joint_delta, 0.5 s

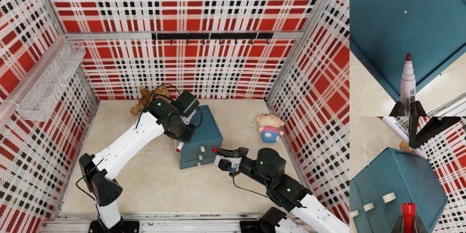R joints 35 38 32 -10 -11 -54, 222 -109 263, 66 70 -27, 60 -28 75, 11. L joints -46 102 114 -78 -1 -20, 283 19 276, 29 -28 -92, -45 -88 12, 14. Camera -123 56 881, 64 0 -77, 0 -100 -1

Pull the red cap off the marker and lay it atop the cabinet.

R519498566369605645489 L525659702461439406486
